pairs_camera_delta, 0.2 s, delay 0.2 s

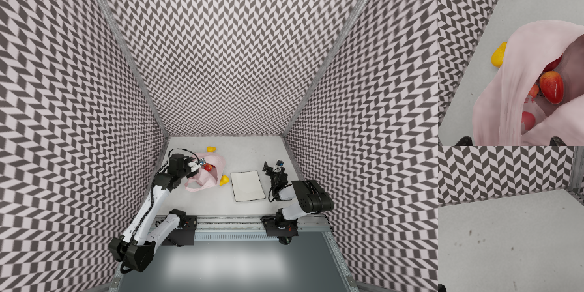R 388 130 894, 14 -67 73, 99 16 -4, 92. L -139 106 741, 37 -19 91, 43 90 2, 53. Camera 900, 0 -63 -78

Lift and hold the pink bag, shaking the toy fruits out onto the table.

R: position x=+0 y=+0 z=+0 | L: position x=+9 y=-8 z=+29 rotation rx=+0.7 ry=-0.5 rz=-1.4 grip=-1
